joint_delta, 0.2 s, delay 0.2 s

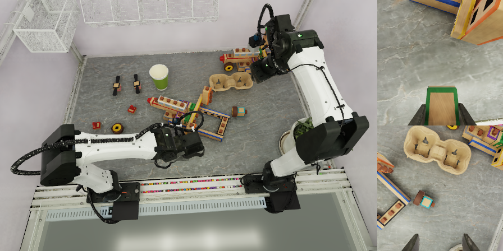R joints 7 86 95 -75 1 -15, 335 -264 265, 41 4 -91, 36 -93 11, 45. L joints -75 84 56 -51 -22 -67, 130 49 99, 39 -6 -92, -12 -99 2, 30. Camera -163 7 844, 47 -1 -88, -6 -100 -2

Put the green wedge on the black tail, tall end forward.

R500500500500500500501 L551581644414607754470
